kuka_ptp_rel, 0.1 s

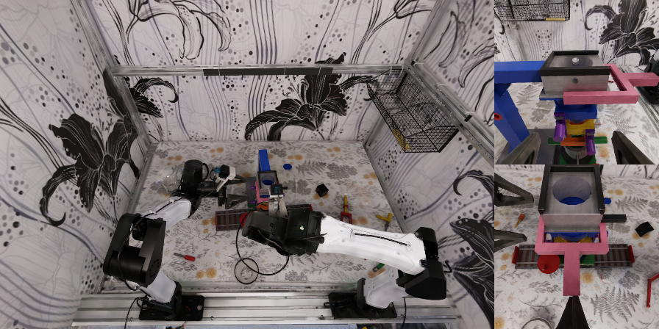R joints 74 90 85 -68 42 62, 202 -20 251, 71 4 -70, 6 -100 0, 0. L joints -12 92 48 23 72 19, 319 69 225, 8 -99 -14, -100 -8 -1, 71. Camera -129 58 897, 64 0 -77, -1 -100 -1

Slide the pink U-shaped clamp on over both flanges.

R: PTP_REL {A1 0.05, A2 0.10, A3 0.07, A4 -0.02, A5 0.03, A6 0.04}
L: GRIP(71.7)
